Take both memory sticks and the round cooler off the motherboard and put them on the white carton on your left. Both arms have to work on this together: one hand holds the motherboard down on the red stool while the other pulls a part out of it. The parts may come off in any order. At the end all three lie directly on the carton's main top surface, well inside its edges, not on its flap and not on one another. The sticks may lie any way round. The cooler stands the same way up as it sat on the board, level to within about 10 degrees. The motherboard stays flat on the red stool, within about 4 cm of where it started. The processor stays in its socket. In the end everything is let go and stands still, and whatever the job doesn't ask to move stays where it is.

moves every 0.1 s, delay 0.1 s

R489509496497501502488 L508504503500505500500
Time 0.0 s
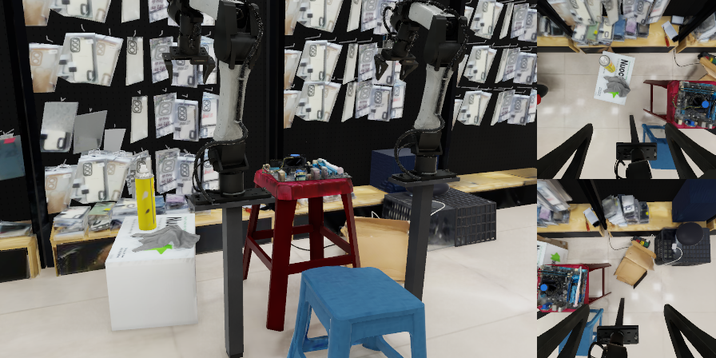C514 R608507641485588544594499534094 L440510575484591539592500538094

R478519491494502504488 L515508506500511500500
R469525488492503506493 L521512508501515500500
R467524487493505507487 L524511509502517500500
R467520488495507508487 L526508509504518500500
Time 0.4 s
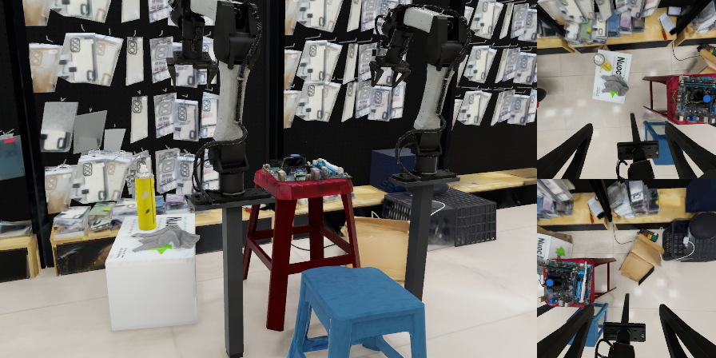C514 R601515638482592535593505536080 L443514577488592537595500531094

R467519488495508508493 L527505510505519500500
R467519489495508509487 L528506511506520499500
R467520489494509509487 L529506511505520499500
R467520489494509509493 L529507511505520498500
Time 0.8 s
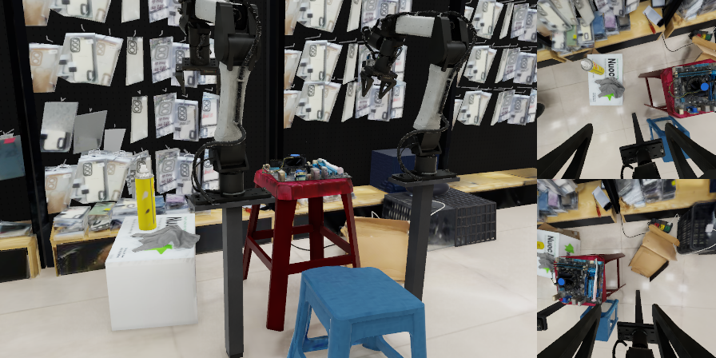C514 R590524634478593528594513532061 L450518579494592539599501514094

R465519489494508509487 L529506511505520498500
R464520489493508510487 L529507510505519498500
R463521489493508510493 L529506510505519498500
R462523489491508510487 L530506510506520498500
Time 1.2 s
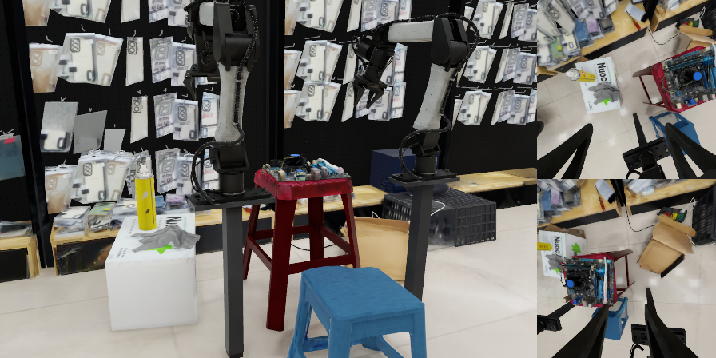C514 R581532630474594522594520526046 L457522582502592540600500496094

R460525489491507510487 L529506510506520498500
R460526489490507510493 L529507510505520498500
R460527488490507510487 L530506510505520497500
R459526488489507510487 L530507510505520497500
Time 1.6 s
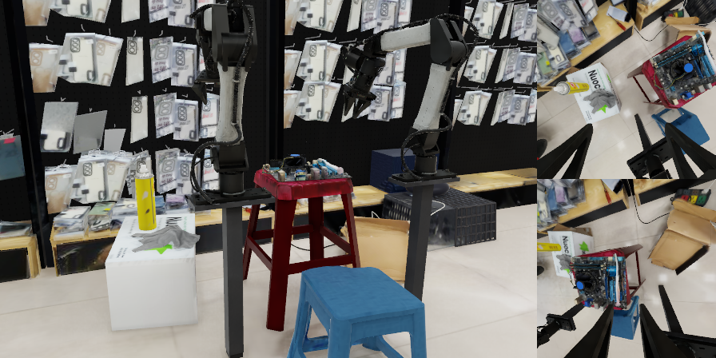C514 R570540626469594516594528520030 L465526585509591540598500479094

R459525488489506510493 L530509509504519497500
R459526488489506510488 L530510509503519497500
R459526487489506510488 L530511510503520496500
R459526486489506510494 L529511511502520496500
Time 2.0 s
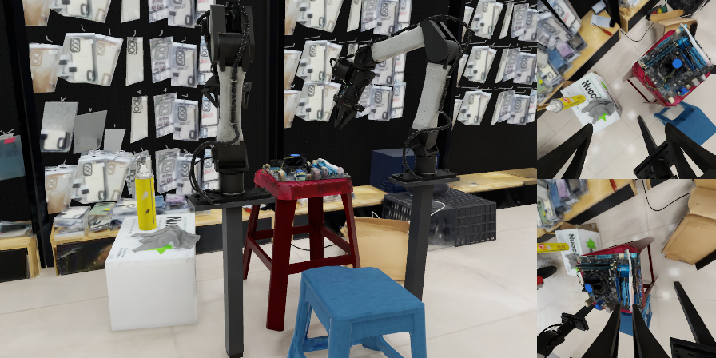C514 R559549622463593509593536513012 L472529588516590540592501462094

R460527487490505510491 L529514510502520496500
R461529488491505509491 L531514510502521496500
R464528490492505508500 L530513509502520496500
R467531492494504507500 L531513510502521496500
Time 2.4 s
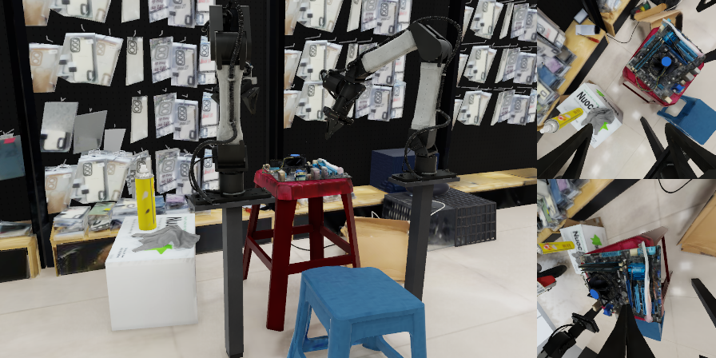C514 R549559618458591502591542506000 L480533591523590537584501446094

R471535493496503506500 L533514510501521496500
R477531494497502504500 L530513507501519496500
R483518496498501504500 L532515508501521495500
R487505499499501504500 L535516508501523495500
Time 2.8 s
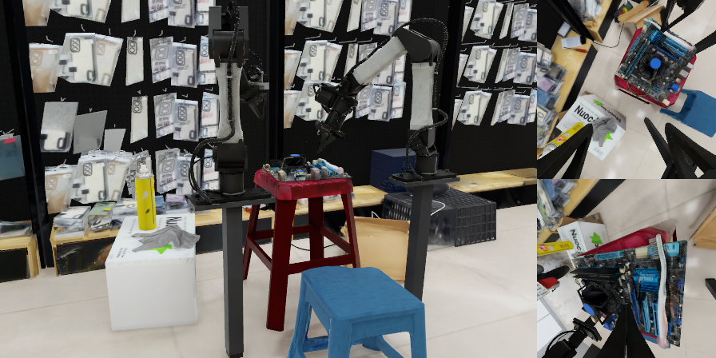C514 R543570616456590500590544503000 L487537594530590532573501431094

R491500500499501503500 L539519510501527495500
R495501497 L542519510501528495500
R496502496 L541517510501528495500
R497502496 L541514511502528495500
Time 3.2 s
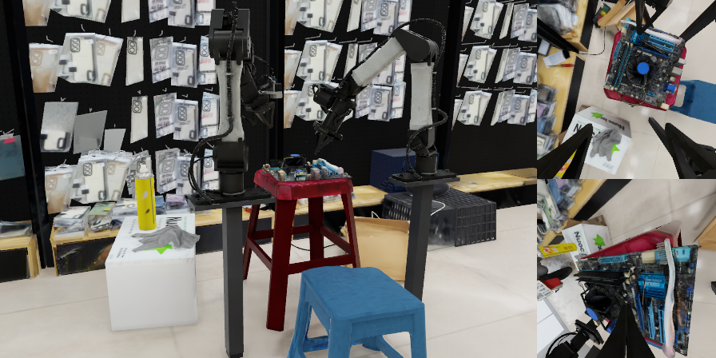C514 R541570617454589501589546502000 L497545597537590523554499416094

R497502496 L540512513503526494500
R497502496 L538509513504523494500
R497502495 L531505510504517494500
R497502495 L526505508503511494500
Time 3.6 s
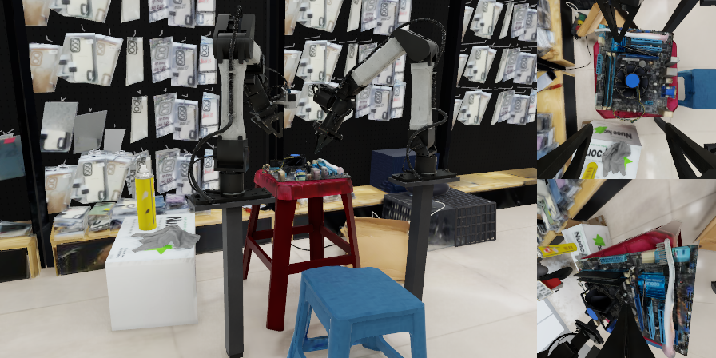C514 R541570617454589501589546502000 L507552600542590513533498406094

R497502496 L522504507503507494500
R497502496 L521505506502504495500
R497502496 L519506503500503495500
R497502496 L517508500498502495500
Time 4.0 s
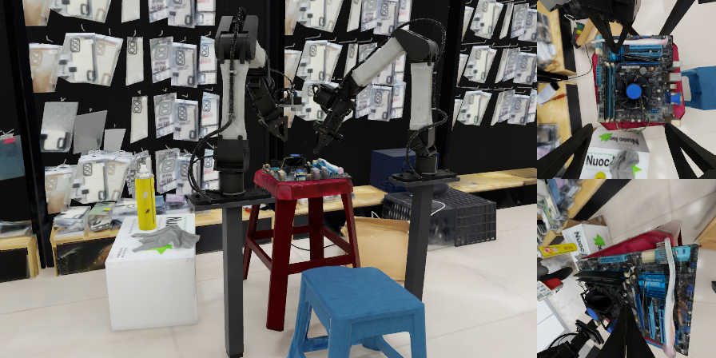C514 R541570617454589501589546502000 L512554603543589514526502404094

R497502496 L514510498497501496500
R497502496 L513511497496500496500
R497502497 L512512495495500496500
R498500498 L512512495495500496500
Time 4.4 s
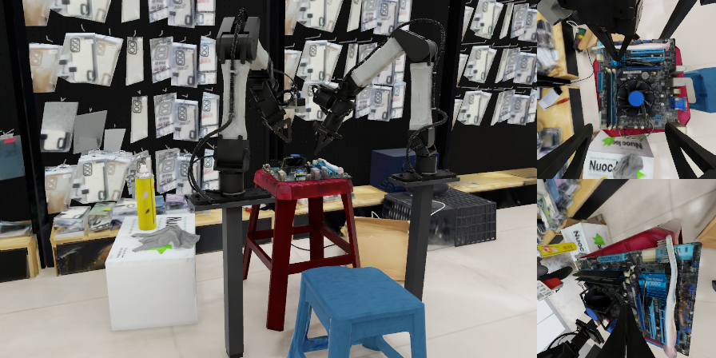C514 R541571616454589500589546501000 L515555604544588515525505403094

L510510494495500496500
L509508494495500497500
L507506494495499497500
L506506493495499497500
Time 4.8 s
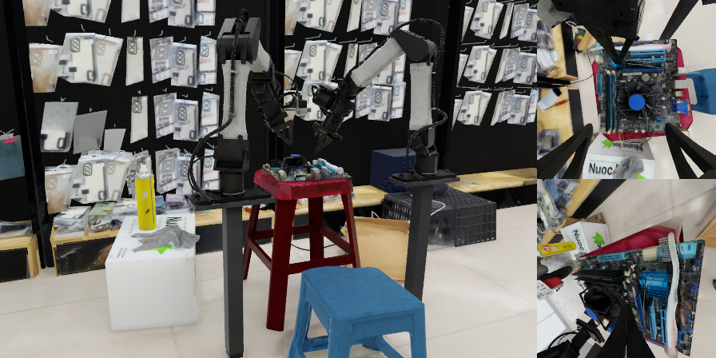C514 R541571616454589500589546501000 L516557604545588515525505403094

L506505493495499497500
L505506493495500497500
L505505492495500497500
L505505492495500497500
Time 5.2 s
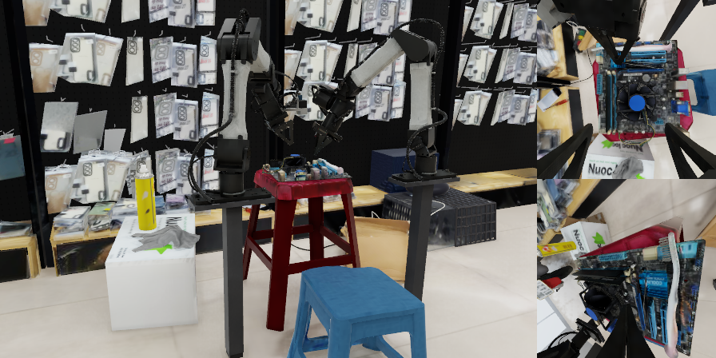C514 R540571615454589499589546501000 L516557605545588516525504403094

L505505492495500497500
L505505493495500497500
L505505493495500497500
L505505493495500497500
L505504493495500497500
L505504493495500497500
L505504493495500497500
L505504493495500497500
L505504493495500497500
L505503493496501498500
L503502494497501498500
L502501495
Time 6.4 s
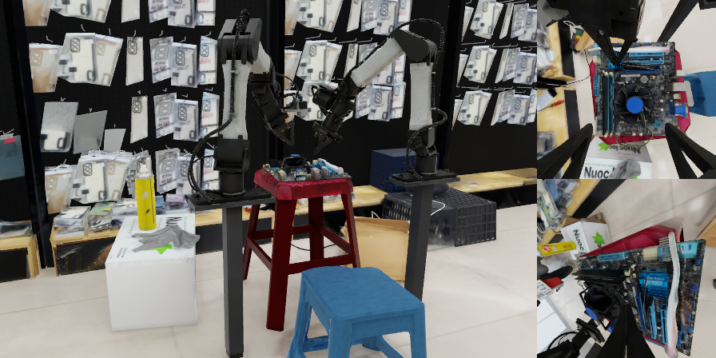C514 R540571615454589499589546501000 L518558604546588514526501403094

L500501496
L500501497
L500501497
L499501497
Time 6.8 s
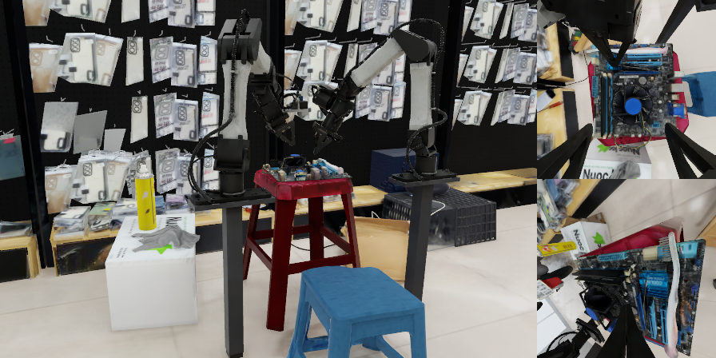C514 R540571615454589499589546501000 L518558604547587513525501403094

L499501497
L499501497
R494508498 L504505498
R490516495501499501500 L508508498
R490516495 L508508498
R494521495 L509507501500499500500
R498523496 L508506504
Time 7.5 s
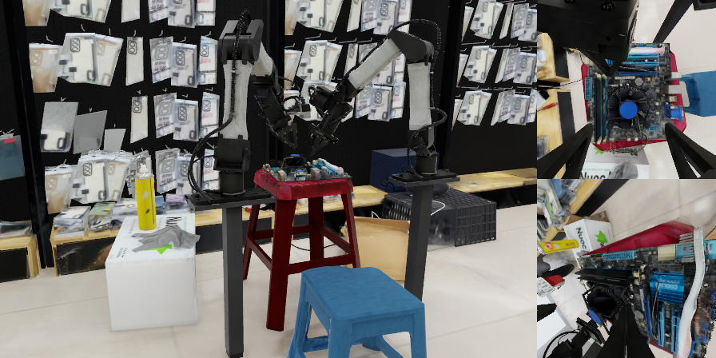C514 R536572614451587499587549503000 L520560602547588510525498403094

R499526495499501497500 L508505506
R503524496499501496500 L505505505
R505522498500501496500 L505505506
R507519499500502497500 L504506505
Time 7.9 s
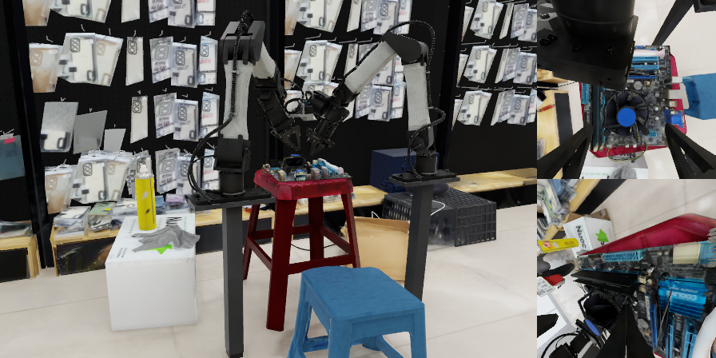C514 R533575613450587499587550504000 L522562602548587510525497403094

R508520498500502496500 L505507505
R509520497500501496500 L504506505
R509521497500501496500 L502506506503498501500
R509522498500501496500 L500507506503498501500
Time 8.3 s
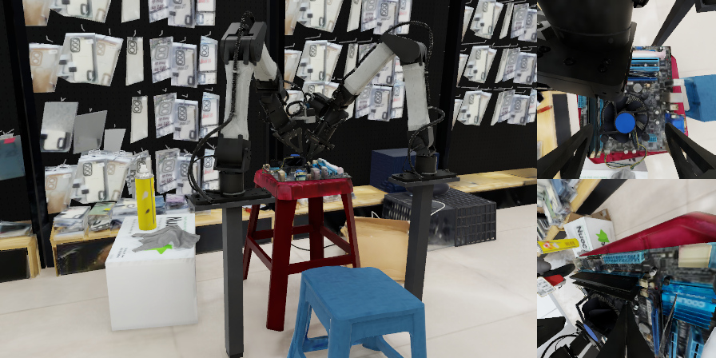C514 R533577613449586499586551504000 L524564602548587510525497403094

R509522498499501496500 L499507506503499501500
R510520498499501496500 L499504506503499502500
R510516498500501496500 L499502507503499502500
R511514498500501496500 L499501506503499502500
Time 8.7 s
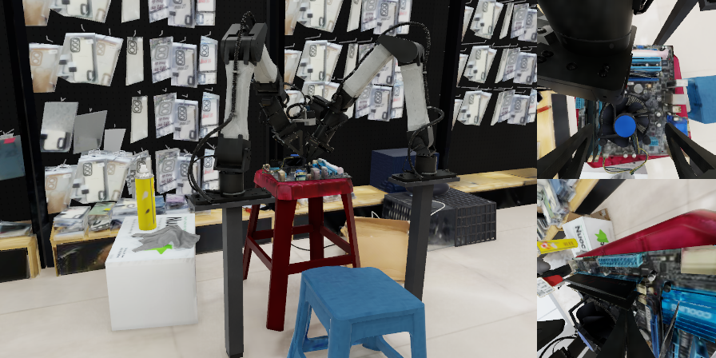C514 R532579613449586499586551504000 L524566602548587510526497403094

R511514498500501495500 L499501506503499502500
R511514498500501495500 L498501505503500502500
R511514498499501495500 L498501505502500502500
R511514497499501495500 L498501505
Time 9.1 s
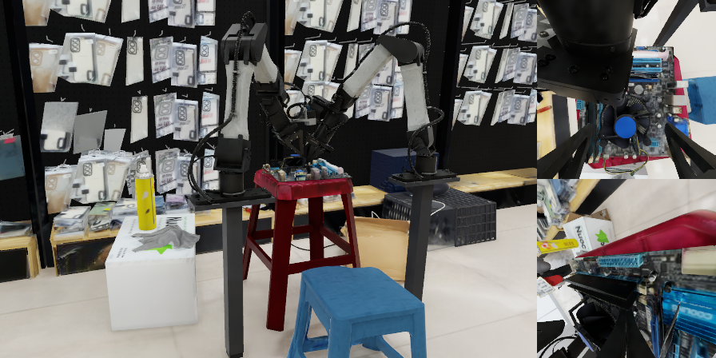C514 R532579613449586499586551504000 L525566602548587510526497404094

R511514498499501495500 L498501505502500502500
R511514498499501495500 L498500505503500502500
R511514498499501495500 L498499505503500502500
R511514498500501495500 L498499505503500502500
R511514498500502495500 L498499505503500502500
R511514498500501495500 L498499505503500502500
R511514498499501495500 L498499505503500502500
R511514498499501495500 L498499505503500502500
R511514498499501495500 L498499505503500501500
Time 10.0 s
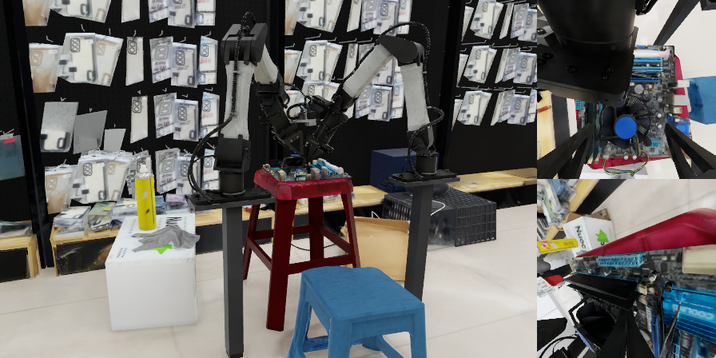C514 R532579613449586499586551504000 L524566602548587510526497404094

R511514498500501495500 L499499504
R511514498500501495500 L499499503
R511514498500501495500 L499499502
R511514498499501496500
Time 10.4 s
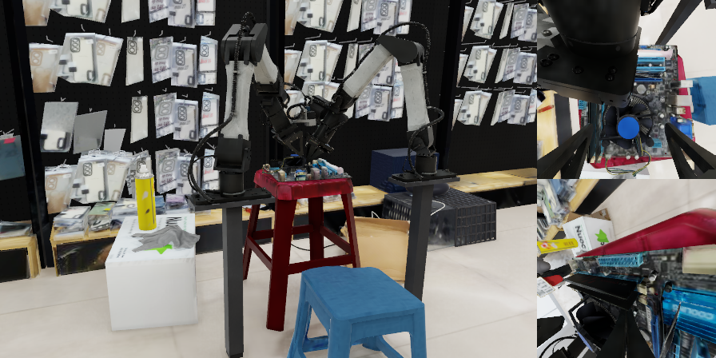C514 R532579613449586499586551504000 L524566603547587512526498404094

R511514498499501495500
R510513499500501496500
R509510499500501496500
R509510499500501497500
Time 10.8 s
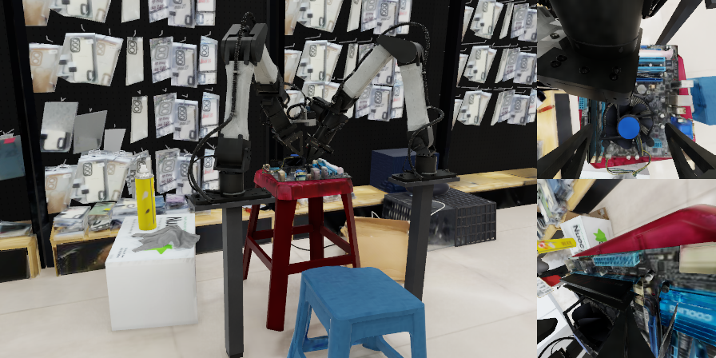C514 R533580613450587498587550503000 L524566603547587512527499404094

R509510500500501497500
R516516497499502493500
R523523496498502490500
R529529494497503486500
R532533493497503485500
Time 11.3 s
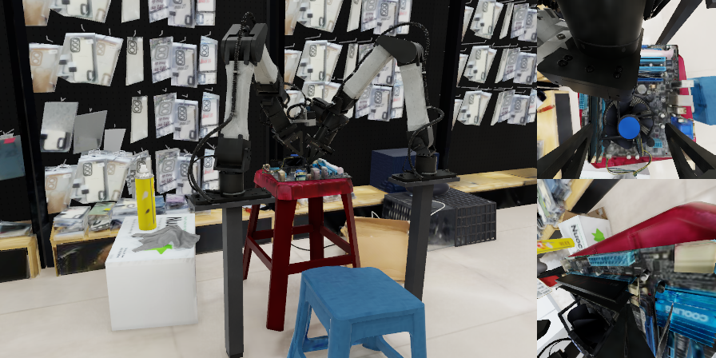C514 R534582612452587498587548503000 L524566603547587512526499404094

R531532493497503485500
R535536492496503484500
R538540491496503482500
R541544490496503481500
R543547490495503480500
R544548489495503480500
R546550488495503478500
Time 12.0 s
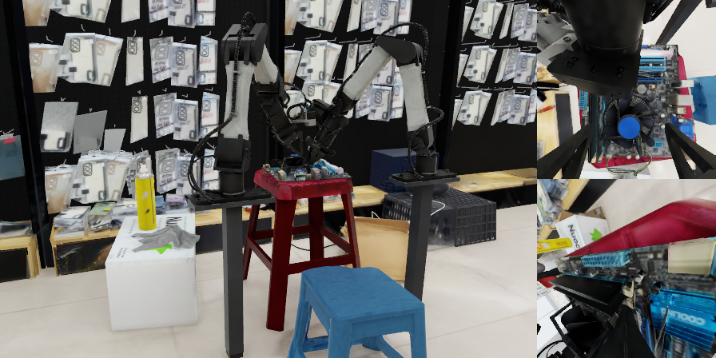C514 R534582612452588498588548503000 L524566603547587512526499403094

R549553487494504477500
R549554487494504477500
R549554487494504477500
R549553488495503477500
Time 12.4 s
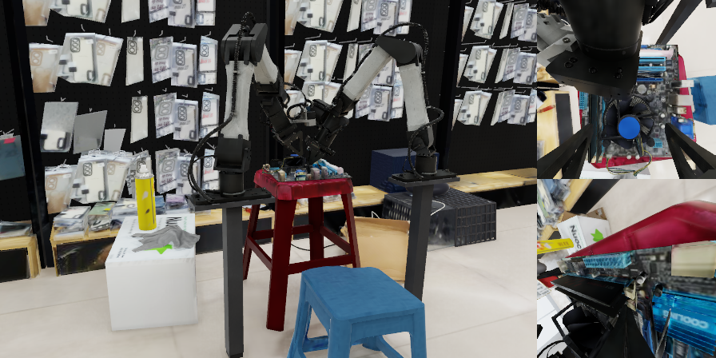C514 R534582612451587499587549503000 L524566603547587512526499403094

R549555487494503477500
R550555487494503477500
R551555486494504476500
R552554485494504476500
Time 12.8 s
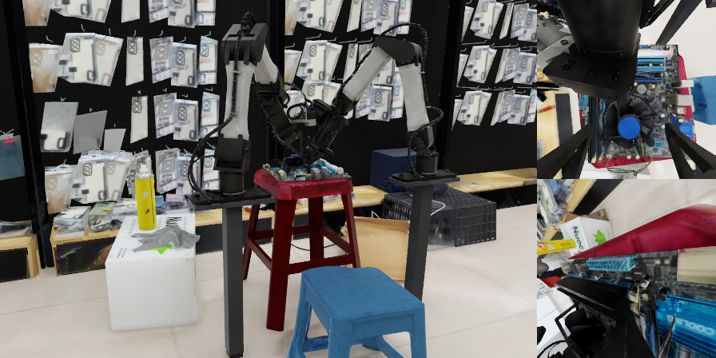C514 R533582613449586499586550503000 L524566603547587512526499403094

R553554485494503475500
R553554485494503475500
R553554485494503475500
R553554485494503475500
R553554485494503475500
R553555485494503475500
R500500500500500500500
hold
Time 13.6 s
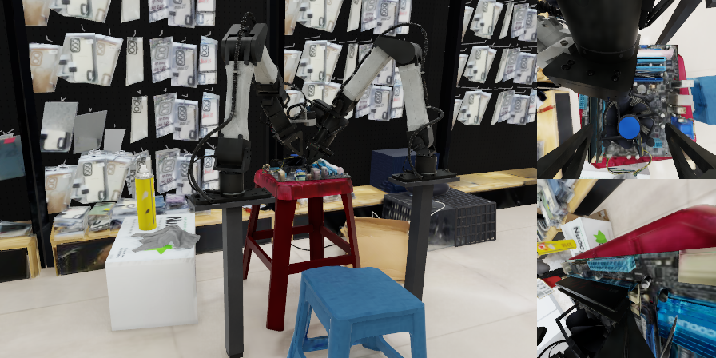C514 R532582613449586500586551503000 L524566603547587512526499403094

R504504499
R505505499
R507502499499500497500
R509498499499501496500
R512499499499501494500
R515499498499501493500
R516500498499501492500
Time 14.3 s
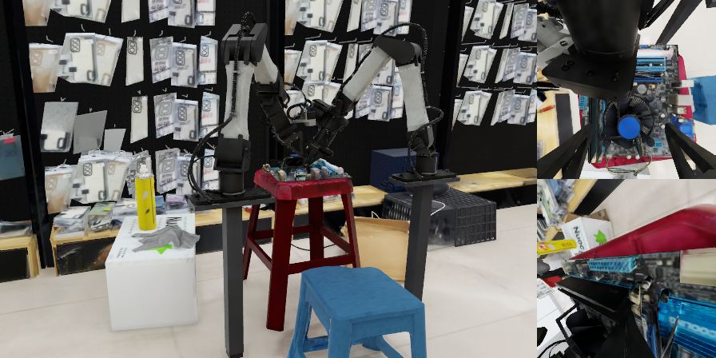C514 R533582613449586499586551503000 L524566603547587512526499403094

R515502497499501493500
R515504498499501494500
R514504498499501495500
R514504498500501495500
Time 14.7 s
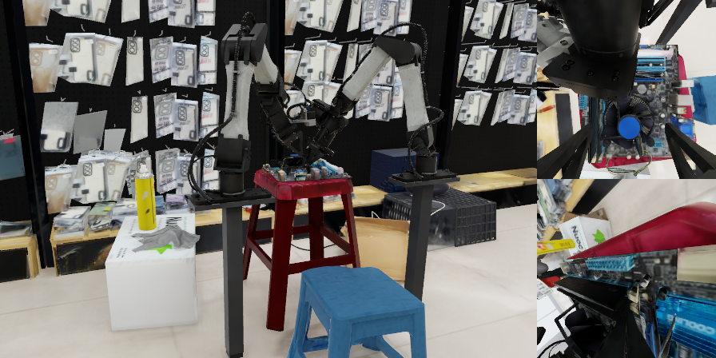C514 R533582613450587499587550503000 L524566603547587512526499403094

R514504498499501494500
R515505498499501494500
R515504498499501494500
R514504498499501494500
R514504498499501494500
R514504498499501495500
R514504498499501495500
R514504498499501494500
R515504498499501494500
R514504498499501494500
R514504498499501495500
R514504498499501495500
R514504498499501494500
R515504498499501494500
R514504498499501494500
R514504498499501495500
R514504498499501495500
R514504498499501494500
R515504498499501494500
R514504498499501494500
R514504498499501495500
R514504498499501495500
R514504498499501494500
R517501498499501494500
R519498497499501494500
R520499497499501495500
R520499498500501495500
R518502498500500496500
R516504499500500496500
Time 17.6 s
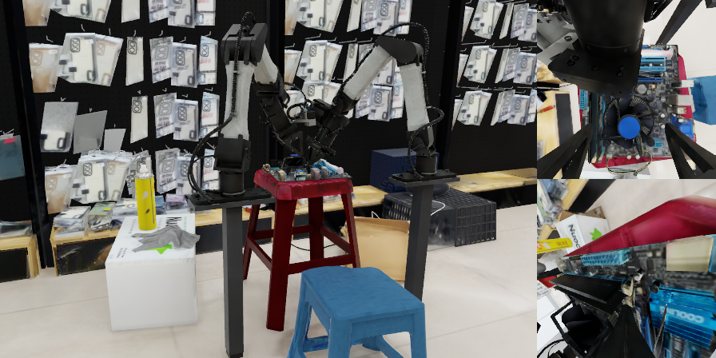C514 R535582612452588498588548502000 L524566603547587512526499403094

R515504500501500496500
R515503500501500496500
R515503500501500496500
R515503499501500496500
R515504499501500496500
R515503500501500496500
R515503500501500496500
R515503500501500496500
R515503500501500496500
R515504500501500496500
R513503500500500497500
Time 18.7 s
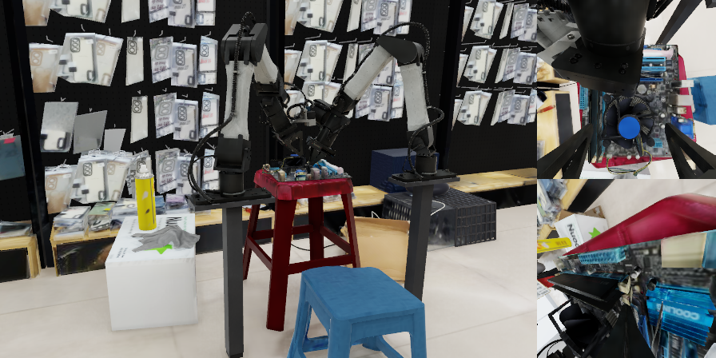C514 R535582611452588498588548502000 L524566603547587512526499403094

R510503501500501497500
R509503501500501497500
R509503500500501497500
R509503500
R509503501500501497500
R508503501
R508503501
R508503501
R508503501
R508503501
R508503501
R506503501
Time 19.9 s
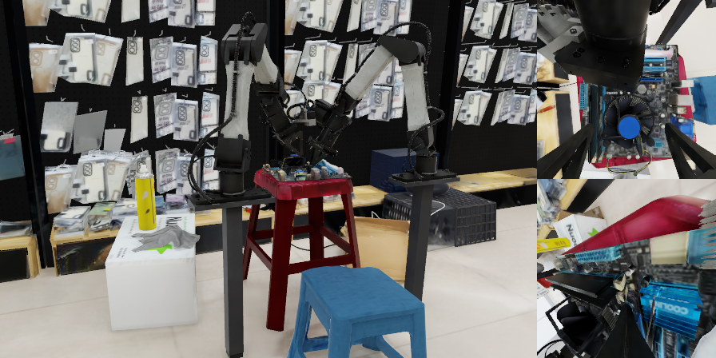C514 R537582612453588498588547502000 L524566603547587512526499403094

R505503500
R505503500
R512508498499500495500
R519517496498501491500
R525524494497502488500
R530531492496502486500
R533535491496502485500
R537540490495502483500
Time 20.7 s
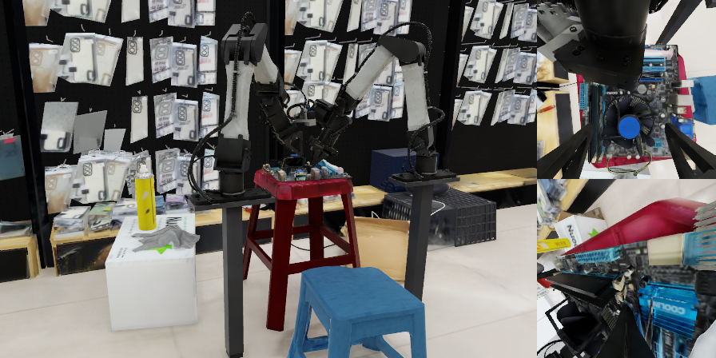C514 R537582612452588499588548503000 L524566603547587512526499403094

R540544489494503481500
R542547488494503479500
R545550487494503478500
R545550488494503478500
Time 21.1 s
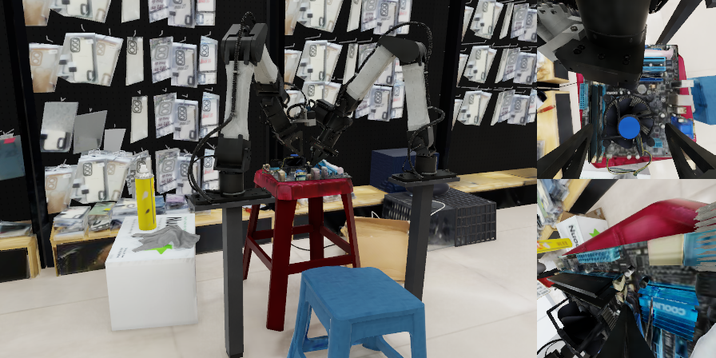C514 R537582612451587499587549503000 L524566603547587512526499403094

R546551487494503477500
R548553487493503476500
R548553487493503476500
R548553487493503476500
R550553486493503475500
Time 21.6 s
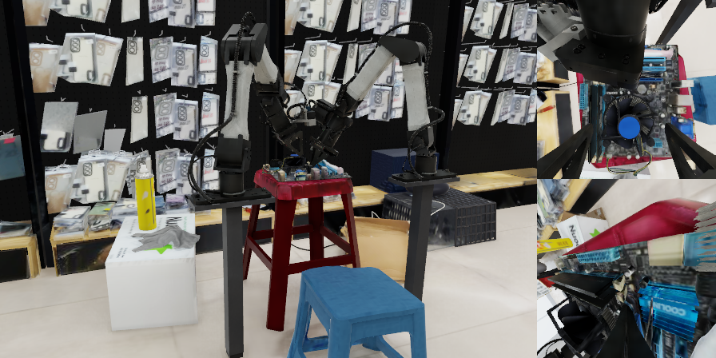C514 R537582612451587499587549503000 L524566603547587512526499403094

R550552486494503475500
R550553486494503475500
R550553486494503475500
R550553486494503475500
R550553486494503475500
R550553486494503475500
R550553486494503475500
R550553486494503475500
R550553486494503475500
R550552486494503475500
R550552486494503475500
R550552486494503475500
R550553486494503475500 L499503499
R550553486494503475500 L497507499500499500500
R550553486494503475500 L497512499
R550552487494503475500 L498515499
R550552486494503475500 L499515501
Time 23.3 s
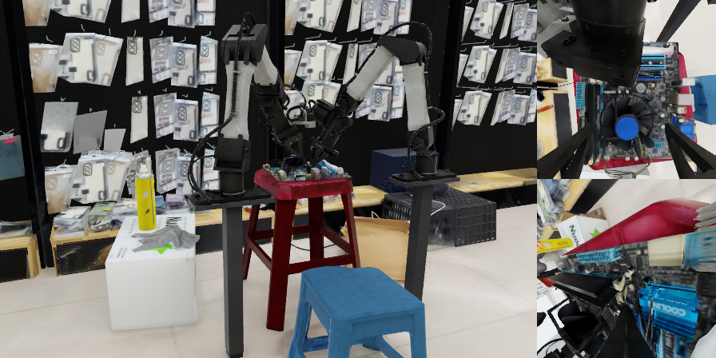C514 R537582612451587499587549503000 L524568602547587512526499403094

R550552486494503475500 L499515502
R550552487494503475500 L499515502
R550553486494503475500 L499516502
R550553486494503475500 L499517501
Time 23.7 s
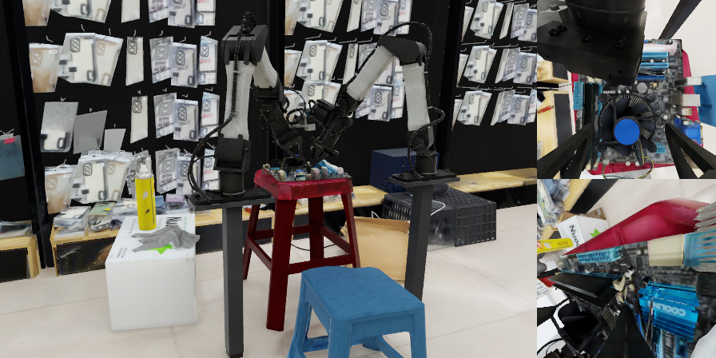C514 R537582612451587499587549503000 L524570602548587513526501403094

R550552486494503475500 L499519501
R550552487494503475500 L498520500497500501500
R550552487494503475500 L498519500497500501500
R550553486494503475500 L498518499496500502500
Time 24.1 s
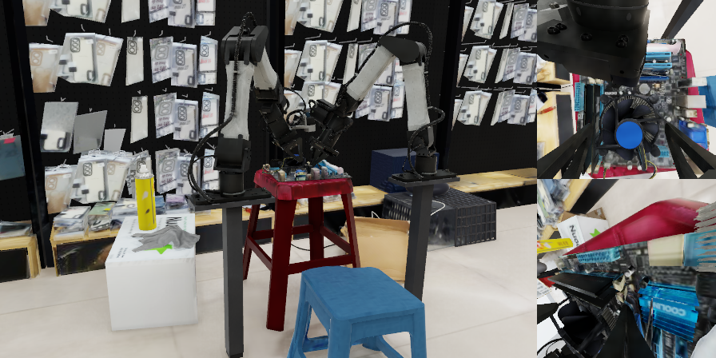C514 R537582612451587499587549503000 L524571603548586515526502403094

R550553486494503475500 L498516498496500501500
R550553486494503475500 L498515498496500501500
R550553486494503475500 L498515498497500501500
R550553486494503475500 L498515498497500501500
R550552486494503475500 L498515498496499501500
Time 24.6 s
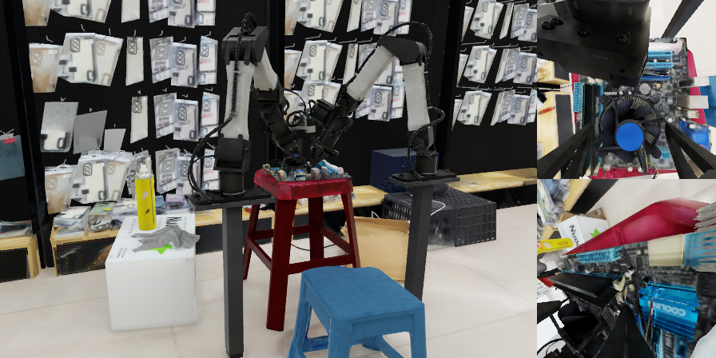C514 R537582612451587499587549503000 L524572603548586515526502403094

R550552486494503475500 L498514498496500501500
R550552486494503475500 L498514498496500501500
R550552486494503475500 L498514498496500502500
R550553486494503475500 L498514498496499501500
R550553486494503475500 L498514498496500501500
R550553486494503475500 L498514498496500501500
R550552486494503475500 L498514498496500502500
R550552486494503475500 L498514498496500501500
R550552486494503475500 L498514498496500501500
R550553486494503475500 L498514498496499501500
R550553486494503475500 L498514498496499501500
R550552486494503475500 L498514498496500501500
R550552486494503475500 L498514498496500501500
R550552486494503475500 L498514498496500502500
R550553486494503475500 L498514498496499501500
R550553486494503475500 L498514498496500501500
R550553486494503475500 L498514498496500501500
R550552486494503475500 L498514498496500501500
R550552486494503475500 L498516498496500501500
R550553486494503475500 L498518498496500501500
R550553486494503475500 L498518498497500501500
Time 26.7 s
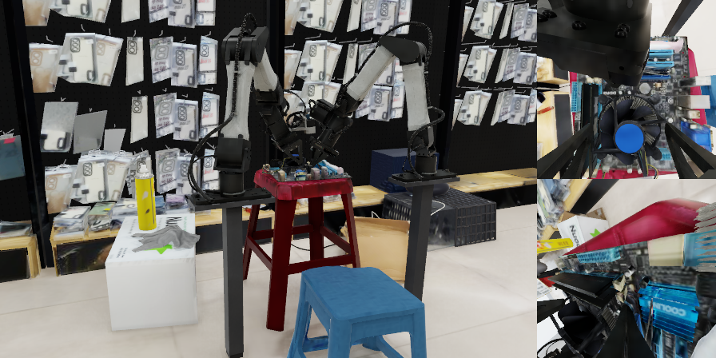C514 R537582612450587499587550503000 L524573603548587514526501403094

R550553486494503475500 L498516499
R550552486494503475500 L498513499
R550552486494503475500 L498512499
R550552486494503475500 L498510499
